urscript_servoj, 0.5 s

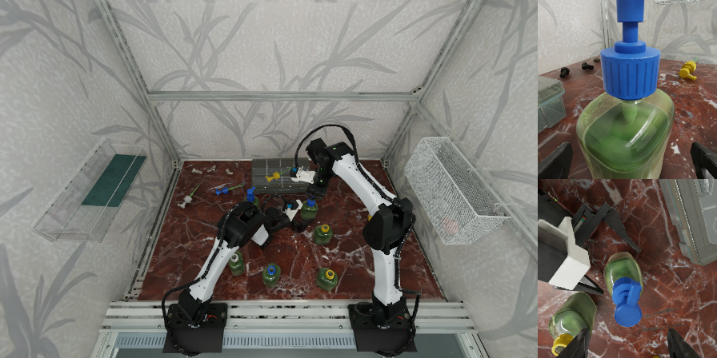R joints 25 122 123 -82 -1 -41, 396 -112 182, 14 10 -99, 91 -40 9, 58. L joints -39 142 62 78 25 1, 391 -95 45, 44 -90 -4, -90 -44 2, 92. Camera -115 56 886, 64 1 -77, 1 -100 -1
servoj([0.4409, 2.1218, 2.1505, -1.4332, -0.0238, -0.7206]) # right
rq_move(96) # right
servoj([-0.6791, 2.4845, 1.0777, 1.3655, 0.4437, 0.0196]) # left
rq_move(4) # left

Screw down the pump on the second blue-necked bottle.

servoj([0.4487, 2.1667, 2.1787, -1.4523, 0.0067, -0.7098]) # right
rq_move(95) # right
servoj([-0.6786, 2.5064, 1.1053, 1.3807, 0.4546, 0.0329]) # left
rq_move(2) # left
